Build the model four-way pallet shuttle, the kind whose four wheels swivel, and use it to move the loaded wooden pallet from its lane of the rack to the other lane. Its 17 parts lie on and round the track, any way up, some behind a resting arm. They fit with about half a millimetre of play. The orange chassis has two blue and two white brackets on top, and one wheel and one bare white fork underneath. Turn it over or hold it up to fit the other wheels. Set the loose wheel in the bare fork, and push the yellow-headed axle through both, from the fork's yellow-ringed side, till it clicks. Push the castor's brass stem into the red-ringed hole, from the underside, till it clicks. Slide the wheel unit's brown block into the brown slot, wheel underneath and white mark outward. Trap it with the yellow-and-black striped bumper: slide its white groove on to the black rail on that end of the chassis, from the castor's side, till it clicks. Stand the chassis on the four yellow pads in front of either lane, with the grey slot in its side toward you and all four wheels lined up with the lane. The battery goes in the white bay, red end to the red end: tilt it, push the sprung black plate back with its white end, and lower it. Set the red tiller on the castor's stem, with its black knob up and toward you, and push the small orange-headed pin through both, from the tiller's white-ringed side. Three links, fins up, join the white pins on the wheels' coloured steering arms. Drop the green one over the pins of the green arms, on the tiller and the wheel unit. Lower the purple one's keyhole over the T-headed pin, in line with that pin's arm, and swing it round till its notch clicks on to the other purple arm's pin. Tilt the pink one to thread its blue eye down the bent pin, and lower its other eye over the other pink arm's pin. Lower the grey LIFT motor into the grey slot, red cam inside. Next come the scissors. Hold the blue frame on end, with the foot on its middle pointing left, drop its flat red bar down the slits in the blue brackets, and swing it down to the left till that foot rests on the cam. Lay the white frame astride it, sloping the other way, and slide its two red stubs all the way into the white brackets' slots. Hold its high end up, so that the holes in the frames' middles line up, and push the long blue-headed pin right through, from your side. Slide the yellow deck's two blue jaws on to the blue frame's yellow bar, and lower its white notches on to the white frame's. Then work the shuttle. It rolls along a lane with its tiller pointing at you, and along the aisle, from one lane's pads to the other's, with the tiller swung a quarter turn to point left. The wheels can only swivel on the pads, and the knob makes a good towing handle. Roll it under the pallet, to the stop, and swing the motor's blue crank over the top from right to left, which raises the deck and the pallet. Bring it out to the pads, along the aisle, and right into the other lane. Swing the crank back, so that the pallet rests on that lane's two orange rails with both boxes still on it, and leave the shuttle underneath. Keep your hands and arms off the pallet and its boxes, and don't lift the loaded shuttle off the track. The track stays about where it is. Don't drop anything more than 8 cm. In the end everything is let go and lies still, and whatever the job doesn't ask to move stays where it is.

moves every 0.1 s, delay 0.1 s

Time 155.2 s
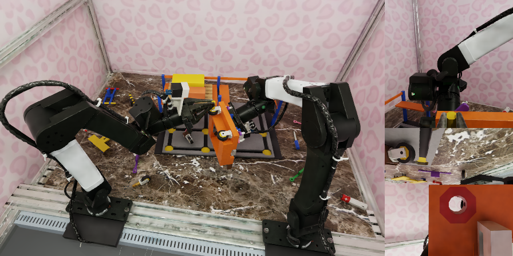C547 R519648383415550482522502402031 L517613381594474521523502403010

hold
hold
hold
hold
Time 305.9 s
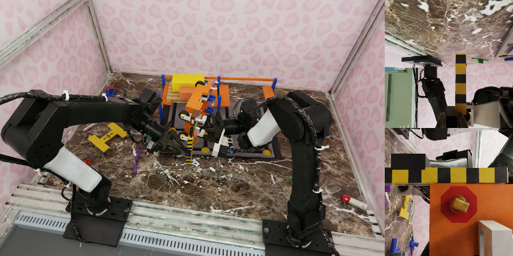C547 R500644382401496485505400496031 L495655365580553472534497594012

L500491500
L501491500
L502492500
L503494500
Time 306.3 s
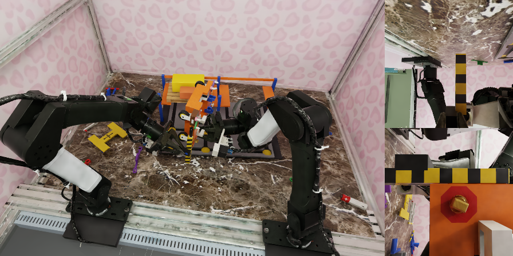C547 R500644382401496485505400496031 L495654365579555473534498594012

L501498500
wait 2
L499499501
L497498502
L497497502
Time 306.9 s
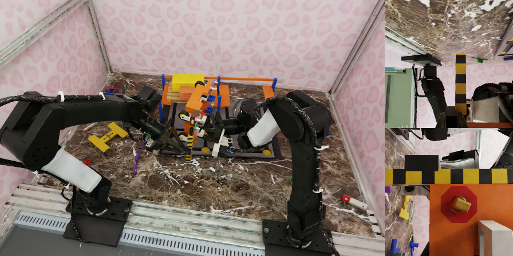C547 R500644382401496485505400496031 L495652365579555473534497594012

L497497501
L497498500
L497498500
L497499500
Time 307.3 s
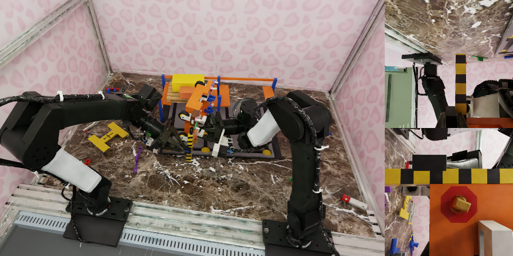C547 R500644382401496485505400496031 L495651365579554473534497594012

L497500500
L497501500
L497501500
L497501500
L497501500
L497501499
L497501499
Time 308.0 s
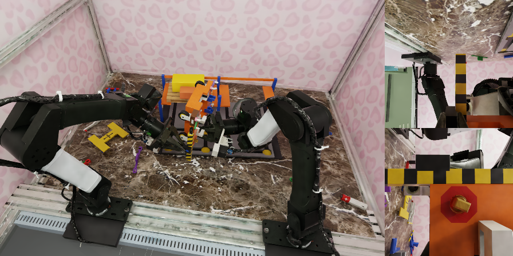C547 R500644382401496485505400495031 L495651365579554473534497594012

L498501498
L498501498
L499502498
L499502498
L499502499
L499502499
L499502499
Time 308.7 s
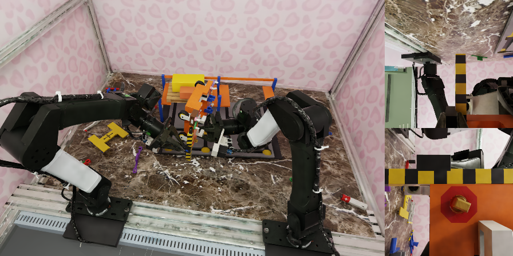C547 R499644382401496485505400495031 L495650365580554473534497594012

L499502499
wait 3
L500499499
L501497498
L501494498
L502491499
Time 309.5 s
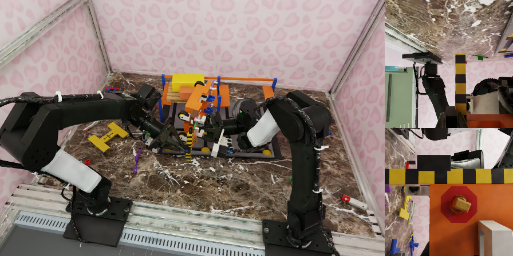C547 R499644382401496485505400496031 L495650365579554473535497594012

L502488499
L502486500
L502486500
L502485500
